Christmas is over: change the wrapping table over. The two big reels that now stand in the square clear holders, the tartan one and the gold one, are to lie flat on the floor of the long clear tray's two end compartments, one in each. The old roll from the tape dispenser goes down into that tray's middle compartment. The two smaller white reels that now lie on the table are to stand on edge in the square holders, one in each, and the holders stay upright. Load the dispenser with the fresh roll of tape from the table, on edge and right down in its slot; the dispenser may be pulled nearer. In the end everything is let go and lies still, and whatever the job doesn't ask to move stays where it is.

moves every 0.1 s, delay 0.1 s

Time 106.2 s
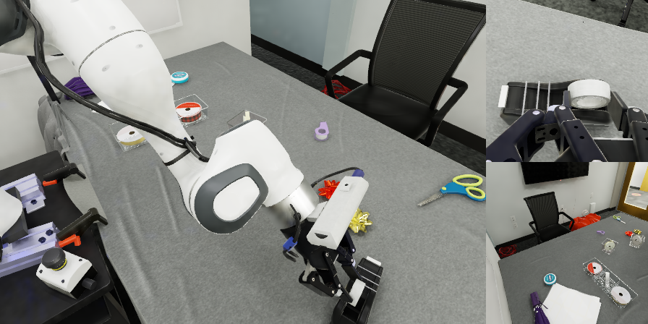C543 R543634309556572460443499418043e420528362

R506494496
R504496497
R503498498
hold
hold
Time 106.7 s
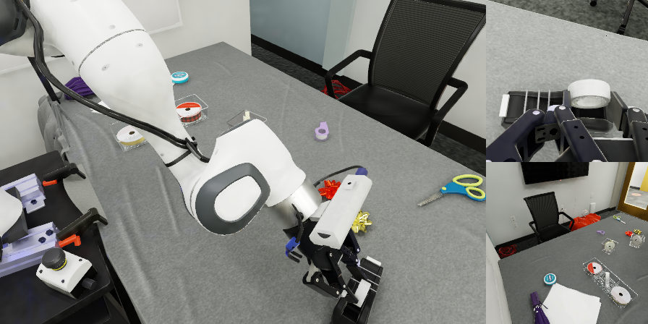C543 R545632308558571460442500418043e420529362

hold
hold
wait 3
R503505500501501498490
R506510500501501496490
R506514500501501497490
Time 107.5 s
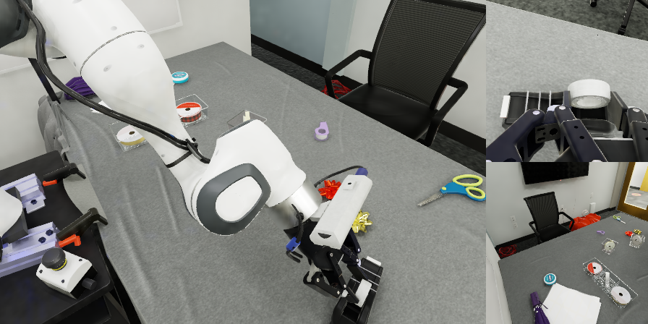C543 R545632308559570460442501418043e420530362

R504517501
R503517501
R502515500
R499514500499499501490
R496513499498498503490
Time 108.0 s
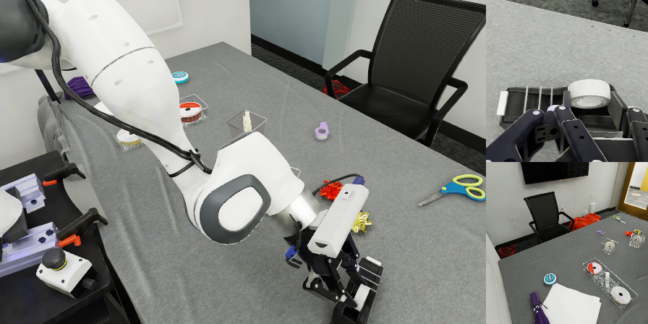C543 R545639308559570460442502419043e421535363

R497509499499498503490
R498504499
hold
hold
hold
R500500499499499501514
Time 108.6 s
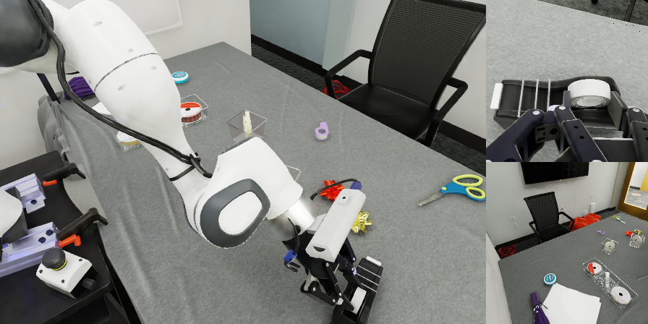C543 R545641308558570460442501418043e422536363

R500501499499499501511
R500501499500499501511
R500501499500499501505
R497493501
R495484504
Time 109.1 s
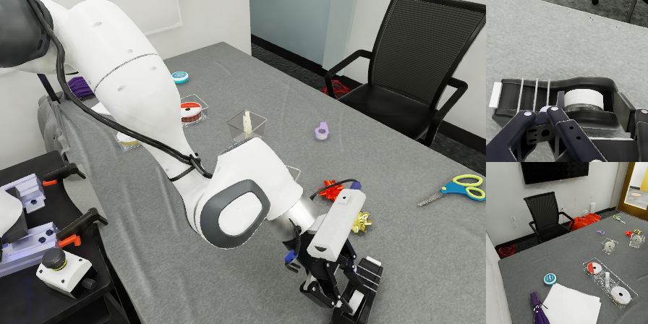C543 R545641308558570460444500417054e421535363

R491470508
R486457511
R479447513501501501533
R473441514501502502533
R472443511501502503530
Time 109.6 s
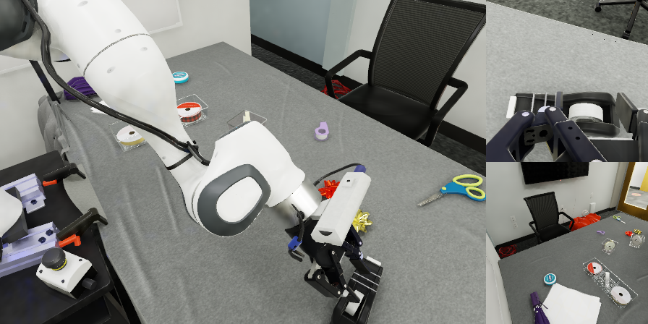C543 R546627310561569461445501416067e419528363

R473447507501503504520
R475459505501503504511
R477469505501502504500
R479484506501502504500
R480495506502502504500
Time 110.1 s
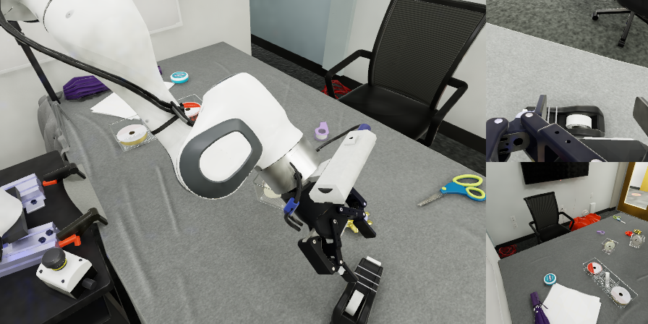C543 R544610310561568460445500417087e414515364

R482502506502502504500
R484503506502502503500
R485503505501502503500
R486501504501502503500
R487500504
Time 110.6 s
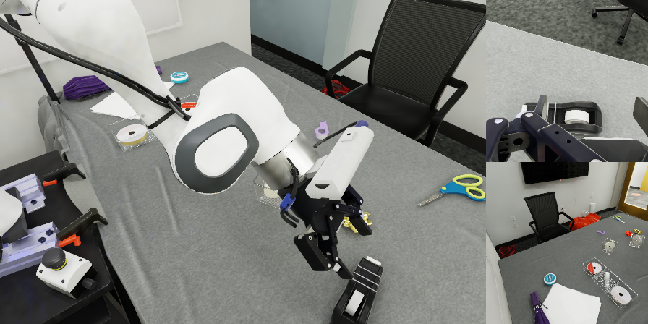C543 R542611311559570460444500417087e412513364

R491498504
R494498502
R497499501
hold
R501501498
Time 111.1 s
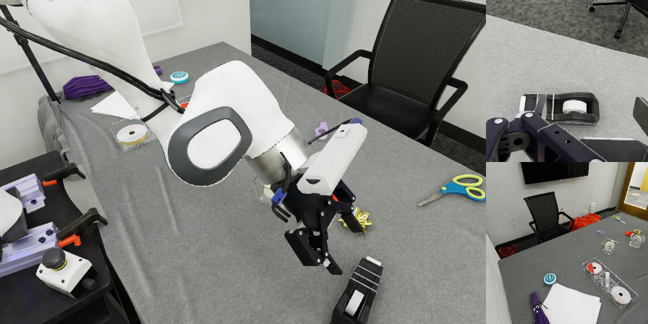C543 R539610312557571460443500418087e411510364

R502501498
R503500498
R503500498
R503500498
R503500498
R503500498
R503500498
R503500498
R503500498
R503500498
R503500499
R503500499
R503501499
R502501499
R502502499
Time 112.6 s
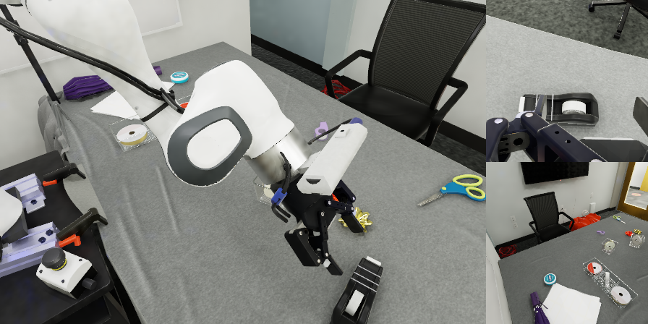C543 R539610312558571460443499418087e411510364

hold
hold
hold
hold
hold
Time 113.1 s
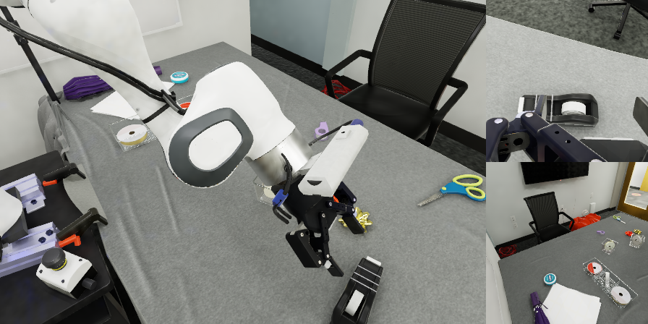C543 R540611312558571459443499418087e411511364

done
